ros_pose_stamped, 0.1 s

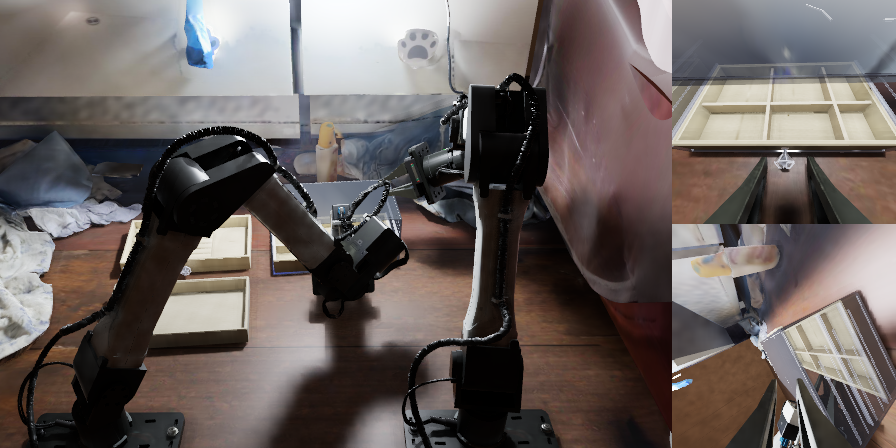R 450 -155 127, 28 82 -50, -43 -36 -83, 20. L 344 -66 22, 83 8 -55, 8 -100 -1, 41. Camera -555 -53 761, 81 -1 -58, -1 -100 0
right_pose: {position: {x: 0.4497, y: -0.1551, z: 0.1273}, orientation: {x: -0.825, y: 0.267, z: -0.008, w: 0.498}}
right_gripper: {position: 0.0202}
left_pose: {position: {x: 0.3440, y: -0.0657, z: 0.0215}, orientation: {x: -0.880, y: -0.032, z: -0.473, w: 0.026}}
left_gripper: {position: 0.0406}

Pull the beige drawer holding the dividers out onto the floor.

right_pose: {position: {x: 0.4432, y: -0.1587, z: 0.1108}, orientation: {x: -0.832, y: 0.284, z: 0.008, w: 0.476}}
right_gripper: {position: 0.0204}
left_pose: {position: {x: 0.3457, y: -0.0637, z: 0.0196}, orientation: {x: -0.882, y: -0.026, z: -0.470, w: 0.027}}
left_gripper: {position: 0.0410}
